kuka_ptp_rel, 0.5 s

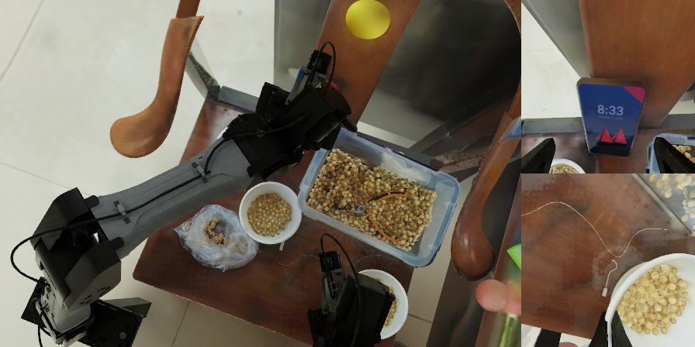R joints -1 51 32 -53 5 -33, 179 -227 67, 31 -9 -95, 49 -84 24, 5. L joints -36 118 99 -32 -24 -24, 478 -47 147, 70 0 -71, -3 -100 -3, 92. Camera 165 -81 871, 23 8 -97, 34 -94 0

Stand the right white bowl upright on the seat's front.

R: PTP_REL {A1 4.47, A2 -0.29, A3 -1.08, A4 -0.66, A5 1.40, A6 4.49}
R: GRIP(0.0)
L: PTP_REL {A1 0.72, A2 0.85, A3 1.26, A4 1.19, A5 1.86, A6 1.42}
